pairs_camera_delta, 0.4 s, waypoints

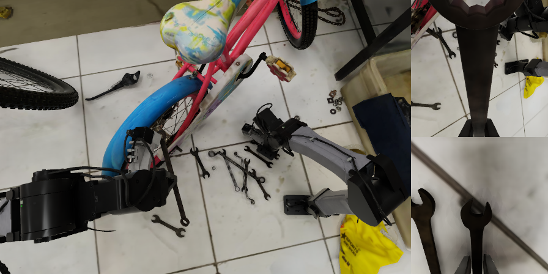R 229 42 880, 0 22 98, 56 -81 18, 14. L -79 94 506, 50 -1 87, 87 -6 -50, 13. Camera 881, 1 -21 -98

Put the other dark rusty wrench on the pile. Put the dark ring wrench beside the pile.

R: position x=+0 y=+0 z=+0 rotation rx=-0.1 ry=+0.1 rz=+0.0 grip=-14 | L: position x=+57 y=+92 z=+131 rotation rx=-15.0 ry=-12.7 rz=-2.7 grip=-13
